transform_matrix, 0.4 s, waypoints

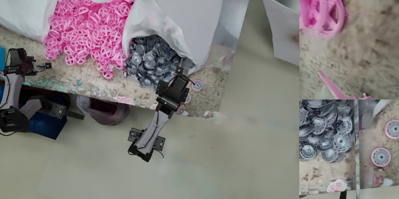R 269 -353 306, 46 -1 -89, 0 -100 1, 92. L 209 428 101, 37 25 -90, -85 -30 -43, 15. Camera 17 -303 1351, 16 3 -99, 30 -95 1
right matrix: 0.888 0.005 0.460 0.269 0.009 -1.000 -0.007 -0.353 0.460 0.011 -0.888 0.306; gripper: 0.092
left matrix: 0.375 -0.852 0.366 0.209 -0.921 -0.297 0.254 0.428 -0.107 -0.432 -0.895 0.101; gripper: 0.015

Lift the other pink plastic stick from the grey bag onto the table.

right matrix: 0.888 0.005 0.460 0.269 0.009 -1.000 -0.007 -0.353 0.460 0.010 -0.888 0.306
left matrix: 0.562 -0.635 0.529 0.233 -0.815 -0.315 0.487 0.535 -0.142 -0.705 -0.695 0.066; gripper: 0.000
